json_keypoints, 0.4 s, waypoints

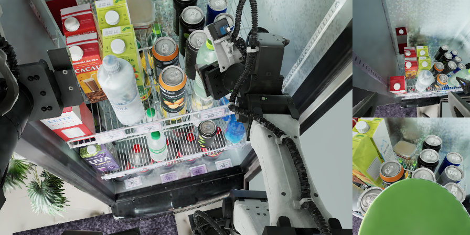R 327 -175 589, 79 23 -57, 29 -96 1, 62. L 236 117 849, 84 -10 -54, -9 -99 5, 94. Camera -17 -15 1210, 35 -8 -93, -23 -97 0
{"right": {"points": [232.1, -202.3, 657.6, 314.8, -135.3, 588.6, 338.4, -213.8, 589.4]}, "left": {"points": [135.7, 129.0, 913.5, 231.3, 60.3, 851.9, 241.2, 173.7, 846.2]}}

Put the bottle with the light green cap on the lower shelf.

{"right": {"points": [177.2, -188.5, 673.1, 249.9, -125.8, 598.1, 267.6, -163.5, 595.4]}, "left": {"points": [135.5, 128.8, 913.2, 231.4, 60.0, 852.1, 241.9, 173.4, 847.2]}}
